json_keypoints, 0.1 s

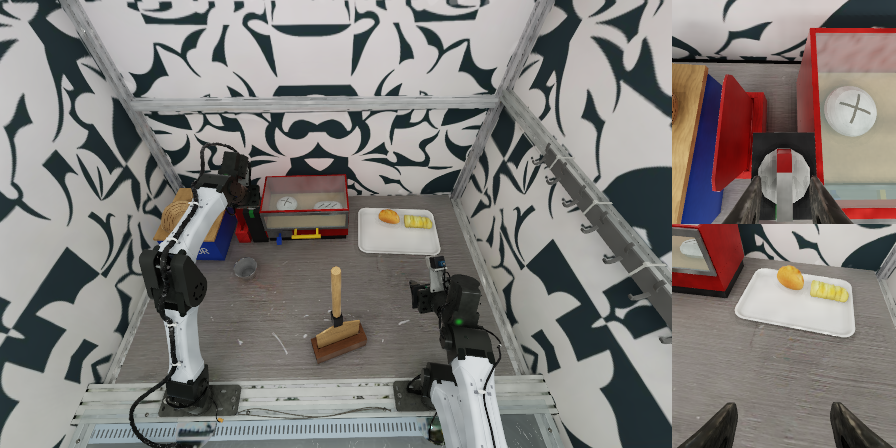R 248 -299 170, 84 12 -54, 15 -99 2, 69. L 540 222 203, 59 0 -81, 1 -100 0, 35. Camera -120 -47 884, 63 -1 -78, -2 -100 0
{"right": {"points": [147.3, -313.4, 233.9, 240.9, -255.5, 168.7, 254.3, -343.4, 170.5]}, "left": {"points": [469.2, 221.7, 299.8, 540.5, 194.7, 203.2, 539.9, 249.5, 203.0]}}

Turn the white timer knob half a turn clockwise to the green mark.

{"right": {"points": [147.3, -313.5, 233.9, 240.8, -255.1, 168.6, 254.4, -343.9, 170.4]}, "left": {"points": [472.2, 222.4, 294.7, 542.8, 194.6, 197.7, 542.5, 250.1, 197.4]}}
